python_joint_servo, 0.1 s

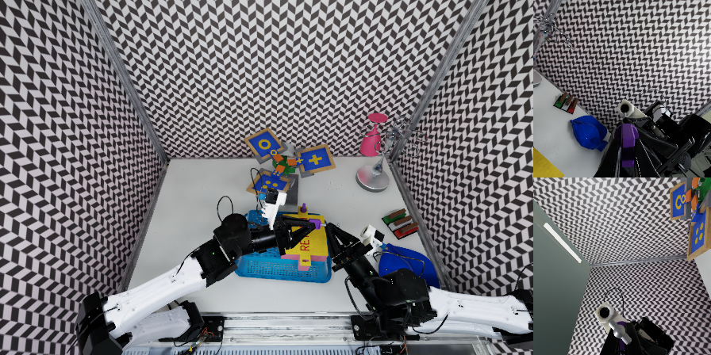R joints 81 37 32 22 50 87, 166 -94 363, 86 49 17, 6 23 -97, 6. L joints -55 62 50 17 21 -41, 171 -40 370, 24 -97 7, -75 -14 65, 13. Camera -107 58 905, 63 1 -78, -1 -100 -1
right.servo_j([1.417, 0.641, 0.551, 0.379, 0.875, 1.514])
right.gripper.move(0.006)
left.servo_j([-0.953, 1.084, 0.866, 0.293, 0.372, -0.722])
left.gripper.move(0.013)

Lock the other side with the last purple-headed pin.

right.servo_j([1.416, 0.640, 0.551, 0.385, 0.872, 1.514])
right.gripper.move(0.000)
left.servo_j([-0.955, 1.085, 0.871, 0.299, 0.360, -0.727])
left.gripper.move(0.000)
